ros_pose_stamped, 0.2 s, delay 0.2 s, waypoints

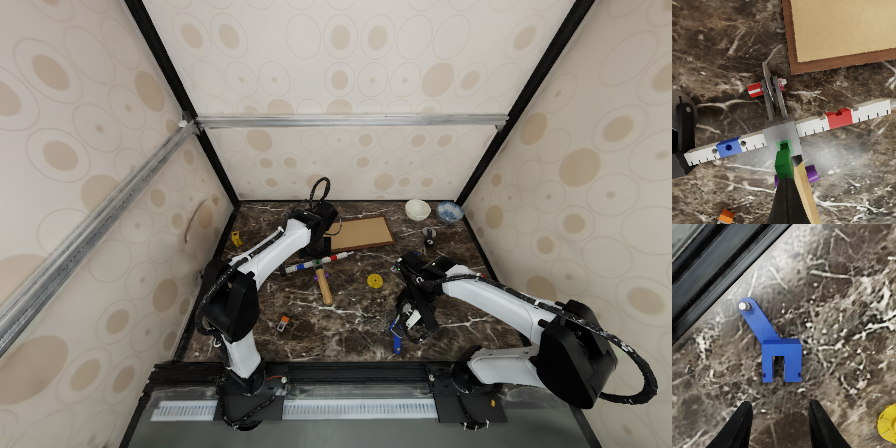R 152 -156 81, -19 18 -97, 68 74 0, 39. L 346 128 141, 23 1 -97, 1 -100 -1, 0. Camera -55 64 799, 63 -1 -77, -1 -100 0
right_pose: {position: {x: 0.1515, y: -0.1558, z: 0.0809}, orientation: {x: -0.360, y: -0.924, z: -0.050, w: 0.122}}
right_gripper: {position: 0.0387}
left_pose: {position: {x: 0.3458, y: 0.1277, z: 0.1405}, orientation: {x: -0.993, y: -0.005, z: -0.114, w: 0.006}}
left_gripper: {position: 0.0000}

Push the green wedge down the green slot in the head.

right_pose: {position: {x: 0.1516, y: -0.1560, z: 0.0803}, orientation: {x: -0.359, y: -0.924, z: -0.047, w: 0.123}}
right_gripper: {position: 0.0380}
left_pose: {position: {x: 0.3458, y: 0.1274, z: 0.1257}, orientation: {x: -0.993, y: -0.009, z: -0.113, w: 0.007}}
